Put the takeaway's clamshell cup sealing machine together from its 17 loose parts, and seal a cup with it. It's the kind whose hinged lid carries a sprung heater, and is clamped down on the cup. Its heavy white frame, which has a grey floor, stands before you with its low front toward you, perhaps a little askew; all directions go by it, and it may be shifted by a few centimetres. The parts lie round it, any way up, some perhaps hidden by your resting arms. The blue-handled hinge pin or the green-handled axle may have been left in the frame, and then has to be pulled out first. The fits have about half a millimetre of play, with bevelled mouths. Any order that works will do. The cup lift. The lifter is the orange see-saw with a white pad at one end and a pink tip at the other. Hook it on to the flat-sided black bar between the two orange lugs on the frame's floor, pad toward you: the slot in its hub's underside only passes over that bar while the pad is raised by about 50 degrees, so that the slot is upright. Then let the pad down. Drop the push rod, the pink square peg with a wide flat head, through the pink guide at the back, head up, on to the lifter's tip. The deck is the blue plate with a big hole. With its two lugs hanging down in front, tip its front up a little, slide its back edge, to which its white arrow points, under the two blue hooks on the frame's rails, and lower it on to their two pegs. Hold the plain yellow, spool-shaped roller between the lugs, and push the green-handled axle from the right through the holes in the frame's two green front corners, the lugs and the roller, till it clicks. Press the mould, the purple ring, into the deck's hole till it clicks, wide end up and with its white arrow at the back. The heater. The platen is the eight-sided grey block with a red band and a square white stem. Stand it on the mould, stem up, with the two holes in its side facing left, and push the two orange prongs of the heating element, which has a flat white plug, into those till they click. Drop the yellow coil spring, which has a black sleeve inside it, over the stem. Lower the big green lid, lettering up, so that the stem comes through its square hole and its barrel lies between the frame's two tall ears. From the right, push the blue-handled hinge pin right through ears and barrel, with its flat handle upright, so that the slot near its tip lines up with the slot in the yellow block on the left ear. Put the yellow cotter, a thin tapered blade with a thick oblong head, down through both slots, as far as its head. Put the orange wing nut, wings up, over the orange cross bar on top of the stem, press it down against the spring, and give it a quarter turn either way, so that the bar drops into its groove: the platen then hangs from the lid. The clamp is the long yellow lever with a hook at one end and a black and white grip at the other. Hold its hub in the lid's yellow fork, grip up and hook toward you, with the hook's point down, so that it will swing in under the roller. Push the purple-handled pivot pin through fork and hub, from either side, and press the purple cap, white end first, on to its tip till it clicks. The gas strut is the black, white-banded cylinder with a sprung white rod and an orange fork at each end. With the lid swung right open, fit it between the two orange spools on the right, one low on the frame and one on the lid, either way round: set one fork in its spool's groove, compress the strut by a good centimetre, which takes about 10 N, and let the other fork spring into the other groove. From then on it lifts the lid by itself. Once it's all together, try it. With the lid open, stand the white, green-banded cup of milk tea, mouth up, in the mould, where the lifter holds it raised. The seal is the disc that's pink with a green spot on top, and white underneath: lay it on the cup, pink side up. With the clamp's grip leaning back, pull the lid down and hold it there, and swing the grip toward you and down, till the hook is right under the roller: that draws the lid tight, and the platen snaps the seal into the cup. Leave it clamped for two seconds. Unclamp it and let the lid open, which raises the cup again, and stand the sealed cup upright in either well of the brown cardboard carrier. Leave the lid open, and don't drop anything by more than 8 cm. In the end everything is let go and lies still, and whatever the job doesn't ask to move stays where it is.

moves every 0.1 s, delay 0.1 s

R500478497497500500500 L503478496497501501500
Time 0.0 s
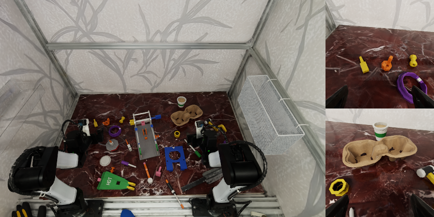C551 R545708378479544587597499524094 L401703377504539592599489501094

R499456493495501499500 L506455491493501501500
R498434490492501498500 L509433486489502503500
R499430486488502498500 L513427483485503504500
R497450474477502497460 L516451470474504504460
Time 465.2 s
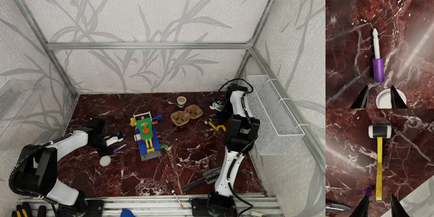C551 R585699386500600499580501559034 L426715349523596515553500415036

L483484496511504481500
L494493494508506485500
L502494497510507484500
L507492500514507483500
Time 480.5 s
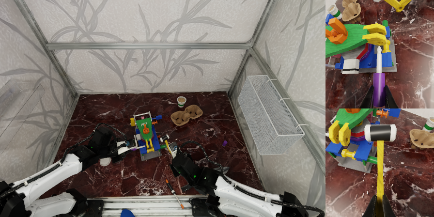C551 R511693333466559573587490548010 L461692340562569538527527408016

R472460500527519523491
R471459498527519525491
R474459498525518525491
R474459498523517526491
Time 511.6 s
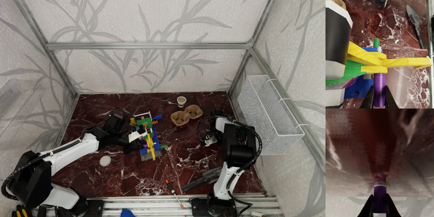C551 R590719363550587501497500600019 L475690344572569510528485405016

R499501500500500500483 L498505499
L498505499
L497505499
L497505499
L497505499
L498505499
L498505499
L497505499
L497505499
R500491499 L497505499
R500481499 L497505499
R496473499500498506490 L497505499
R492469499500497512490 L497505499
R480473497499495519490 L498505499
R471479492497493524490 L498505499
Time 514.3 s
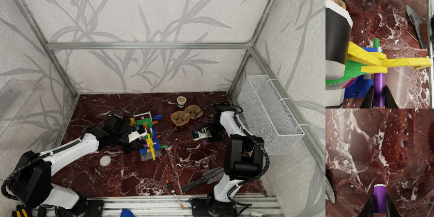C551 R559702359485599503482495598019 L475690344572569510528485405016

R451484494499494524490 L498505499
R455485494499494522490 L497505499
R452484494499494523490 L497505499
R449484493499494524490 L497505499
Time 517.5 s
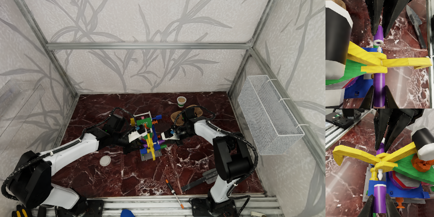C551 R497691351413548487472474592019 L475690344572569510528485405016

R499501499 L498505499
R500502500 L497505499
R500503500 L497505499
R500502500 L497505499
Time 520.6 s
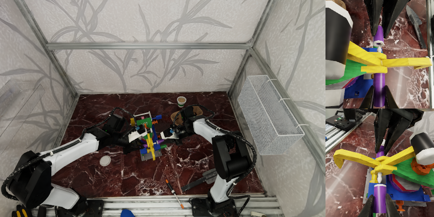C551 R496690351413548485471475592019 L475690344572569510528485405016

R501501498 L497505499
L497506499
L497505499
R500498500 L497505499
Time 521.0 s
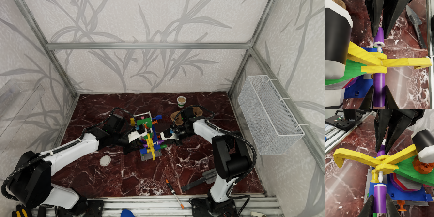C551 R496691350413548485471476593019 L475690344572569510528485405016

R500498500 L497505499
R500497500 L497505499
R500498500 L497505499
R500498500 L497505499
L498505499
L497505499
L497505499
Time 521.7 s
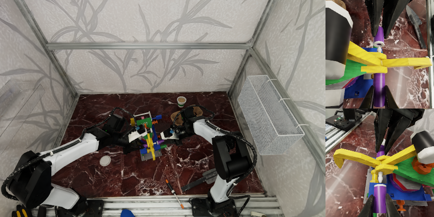C551 R496690350413548486471476593019 L475690344572569510528485405016

L497505499
R500499499 L497505499
R500498499 L497505499
R500498499 L497506499
L497506499
L497505499
L497505499
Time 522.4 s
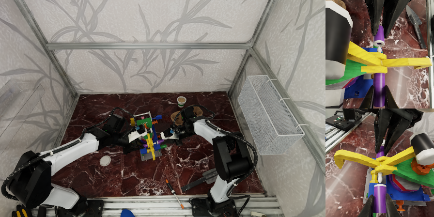C551 R496690350413548486471475592019 L475690344572569510528485405016

L497505499
L497506499
L497506499
L497505499
R498500499 L497506499
R496500499 L497506499
R494500498 L497505499
R493500498 L497506499
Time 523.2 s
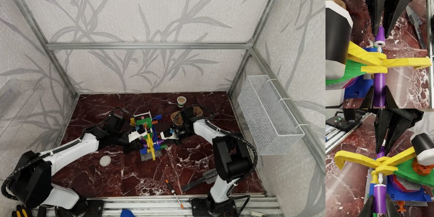C551 R496690350413548485471476593019 L475690344572569510528485405016

R492500499 L497506499
R491500500 L497505499
R492500500 L497505499
R491500499 L497505499
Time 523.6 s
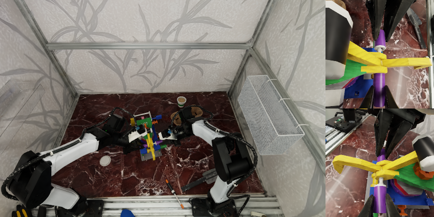C551 R494690349414548485471477593019 L475690344572569510528485405016

R490500497 L497505499
R492500498 L497505499
R492499496500498502490 L497506499
R491498495500497503490 L497506499
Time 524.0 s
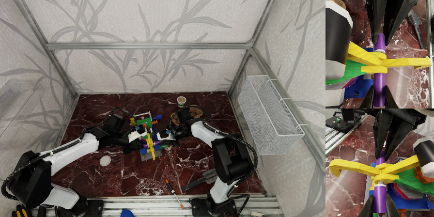C551 R492690349414549486472477593019 L475690344572569510528485405016

R492498495500497503490 L497506499
R491496493500496504490 L497505499
R490495491499495504490 L497505499
R490495491499496505490 L497506499
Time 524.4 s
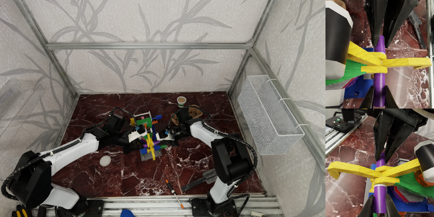C551 R491690349414549486471476593019 L475690344572569510528485405016

R490495491499496505490 L497506499
R491495491499496505490 L497505499
R492495492499496505490 L497505499
R492495491499495505490 L498505499
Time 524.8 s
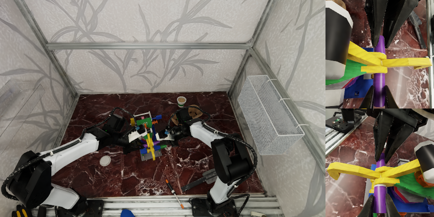C551 R491690349414549486471476593019 L474690344572569510528485405016

R492495492499495505490 L498505499
R492495492499496504490 L498505499
R492495492499496504490 L498505499
R492495492499496504490 L498505499
R494496493499496504516 L495509497497500502516
R495497495499497503516 L492512495496500503516
R496498496499498503514 L490515493495499505514
R504502504500501500500 L481528485489498510500
R514498508 L471527481486497512500
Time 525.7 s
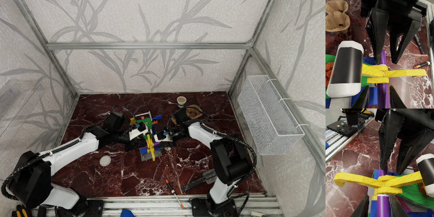C551 R488689346413547482468476592033 L477686346576564513526489404031

R522494510 L464520481486497512500
R528489510 L458512480486497512500
R531484512 L455505480487497511500
R529482509500507501500 L457504477491499510500
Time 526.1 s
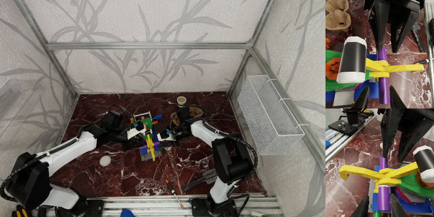C551 R493688347414547483469477592033 L474684347575565513526489404031

R528482506498512501500 L461508474493501510500
R530484505497518501500 L466516474498504510500
R532486506495523502500 L470521476503506510500
R535490510494526502500 L473527477507508510511
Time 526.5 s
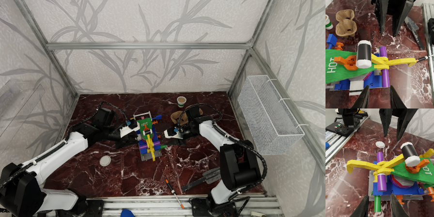C551 R501682348412546492480478595033 L469676346576563517523500403031

R537491514494527502500 L474533478509508510511
R540492516494527501500 L476536481510508510506
R543493517494528500500 L477536485512508509500
R545494515494528500500 L478536487513507508500
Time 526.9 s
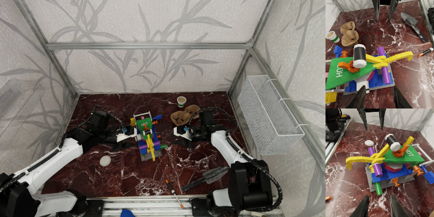C551 R512679349411544512505484599033 L467675344578559522512521403041

R546496515494528499500 L479536488514507508500
R547497514494528498500 L481536488514507507500
R547499514494528498500 L482535489514508507500
R547500513493529498500 L482537489514508507500
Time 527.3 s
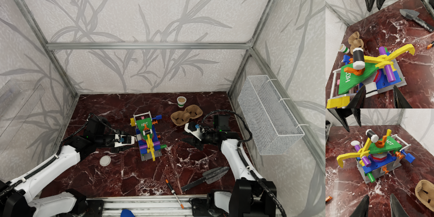C551 R523675350415543529527489596033 L466675343580553527503542409041

R545501512493528498500 L483537490514507507500
R533502511495521498500 L484536489507504507500
R531503511495521498500 L484536490507504507500
R530504510494522497500 L484536491507504506500
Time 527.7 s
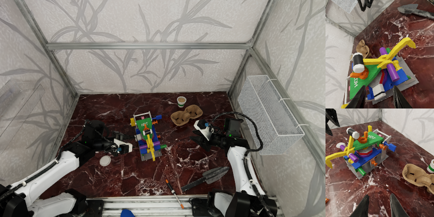C551 R534673352424544547551495586033 L466676343584545531493565424041

R529503511496521497500 L483539490503503507500
R527501512496523497500 L484540489505504507500
R526502512496526497500 L485538490508505506500
R524503512497522497500 L485541489510506506500
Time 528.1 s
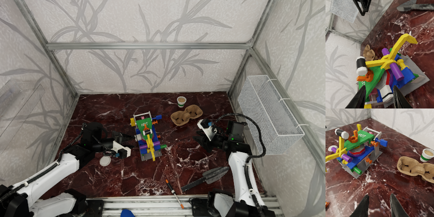C551 R538673352430546555562500579033 L466676343586539532489576436041

R521501513499517496500 L486540490512506506500
R518501514500511496500 L488539491513507505500
R516502513501508496500 L489540492513507505500
R514501512502507496500 L490541493512507506500
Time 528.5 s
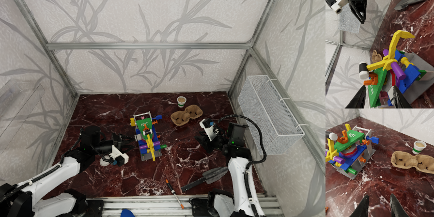C551 R540674352439549562572504569033 L466677342590529531484591461041

R513501512502506496500 L490540493513507505500
R511500510502505496500 L492539493511506505500
R508500507502503497500 L494540493509505505500
R505498504502502498500 L493538493504502505500
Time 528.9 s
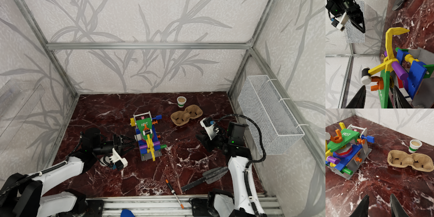C551 R542675354442550564575501566033 L467679342594521527482598488041

R503498502 L491536493497499506500
L490536492492497506500
L489538492487496507500
L488540493485495507500
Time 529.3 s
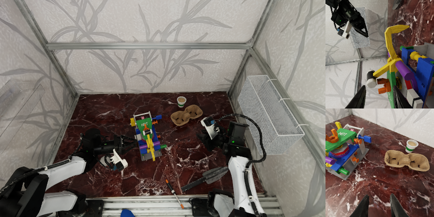C551 R543674355444550566576500565033 L468678342595516526483598502041

L487543493483495508500
L489540493483495507500
L491531496485495506500
L494522498489496505500
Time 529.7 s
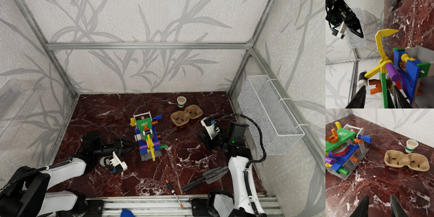C551 R544674355444550566576499565033 L466684341595520526480598497041

L496514500492497503500
L497509500494498502500
L498506499496499501500
L499503499
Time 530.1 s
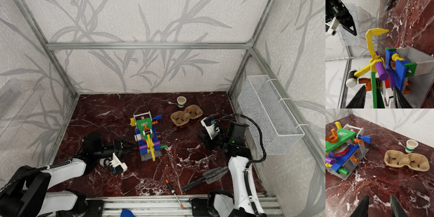C551 R544674355444550566576499565033 L465688341593525527477597490041

hold
hold
hold
hold
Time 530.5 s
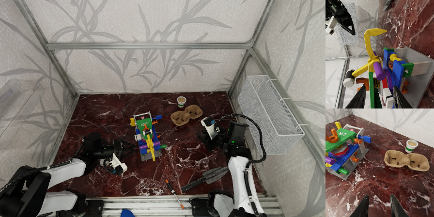C551 R544674355444550566576499565033 L465689340593526527477597488041

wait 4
L501498500
L501498499
L501498499
L501498500
L501498500
L510501503
L520504506
L526506508
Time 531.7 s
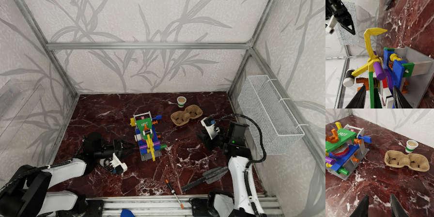C551 R543674355444550566576499565033 L465689341593525527477597488041

L527501512502498499500
L523493516505497498500
L520490517506496498500
L513490514505497498500
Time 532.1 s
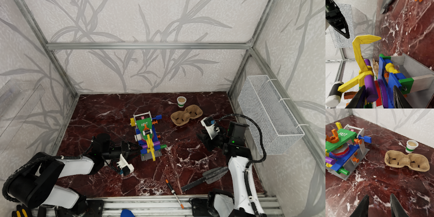C551 R543674355444550566576500565033 L473694341593527524476596485041

L508490511504497499500
L505491510504498499489
L505491508504498499489
L505492507503499499493
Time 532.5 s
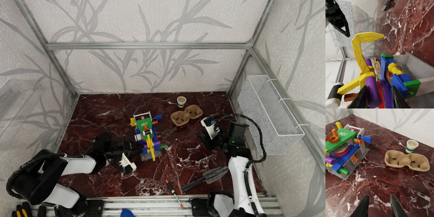C551 R543674355444550566576500565033 L474693342593526526477596486034

L504495506
L503487506497499496500
L502482504492499492500
L500475503487499487495
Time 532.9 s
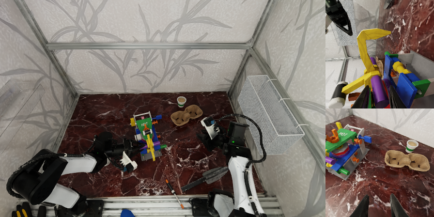C551 R543674355444550566576500565033 L475691344593525527478597486031

L500468502485500483495
L499461504485500480495
L499456506485499478500
L498454509485498478500
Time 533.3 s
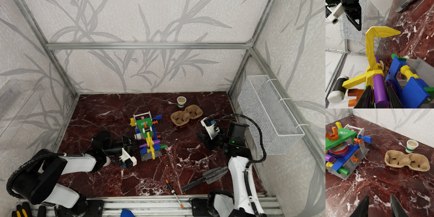C551 R543674355444550566576500565033 L475686345595518527492594468025

L497454511484498478500
L496453515483498481500
L496453518482498483500
L494453521481498486500
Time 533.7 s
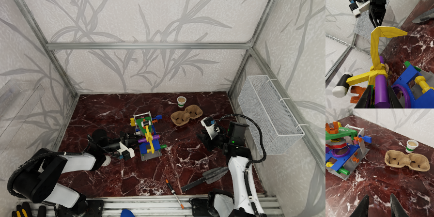C551 R543674355444550566576500565033 L475678348596507528508587451025

L492456522479499488500
L491459523477499489500
L490464524475500491500
L490470524474500492500
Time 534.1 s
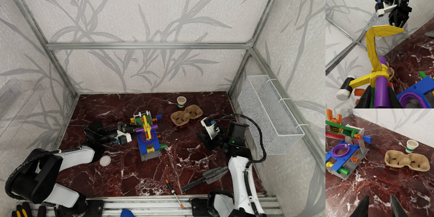C551 R543674355444550566576500565033 L473666356596500529520571433025

L490474524473501492500
L490479525473501492500
L490484527472502493500
L490489529471501493500
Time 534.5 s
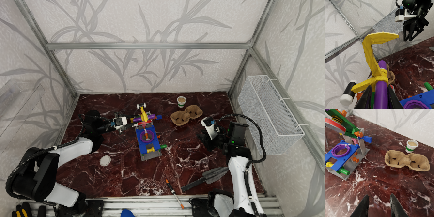C551 R543674355444550566576500565033 L471657365595498530526552418025

L489491530471501493500
L489494530471501493500
L489495530471502493500
L488498531471502493500
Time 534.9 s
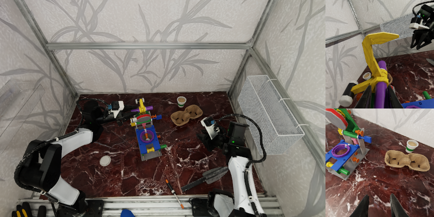C551 R543674355444550566576500565033 L468653375595498530529526408025

L488500530471502493500
L488502529471502494500
L489504528472502494500
L490505525475502494500
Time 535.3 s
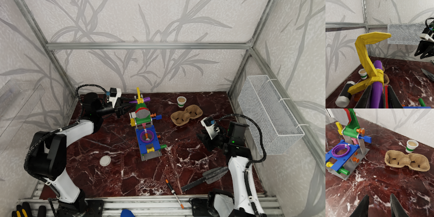C551 R543674355444550566576500565033 L465652385595499530530499405024

L491506521477502494500
L492507519479502495500
L493506518480503495500
L495505511486503497500
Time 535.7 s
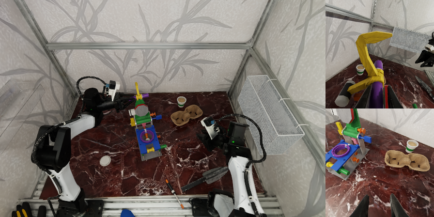C551 R543674355444550566576500565033 L462654394595499531530476408024

L496503504492503498500
L496501499496502499515
L496500500499501500515
L495500500500500500508
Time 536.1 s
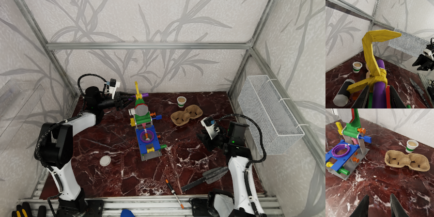C551 R543674355444550566576500565033 L462655395596500529527465410034

L495500501
L488500499
L484500496
L482500494
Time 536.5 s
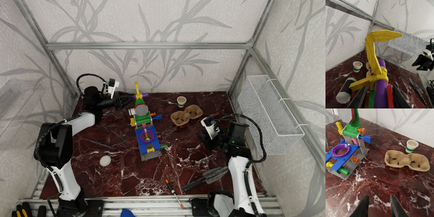C551 R543674355444550566576500565033 L460655396596500530528465411038

L488500493
L491500491
L493497490
L491497490
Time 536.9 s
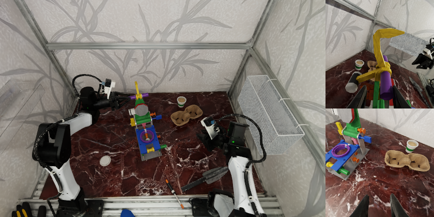C551 R543674355444550566576500565033 L456656396595500530528464411038

L490495490
L490493490503500501500
L490492491503500501500
L492492491503500501500
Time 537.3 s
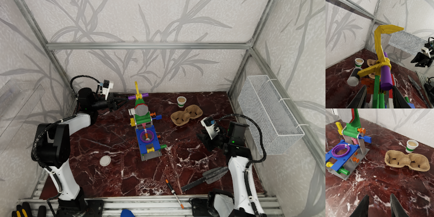C551 R543674355444550566576500565033 L453657395596500529527463411038

L496493491
L499494491
L500494491
L500494491
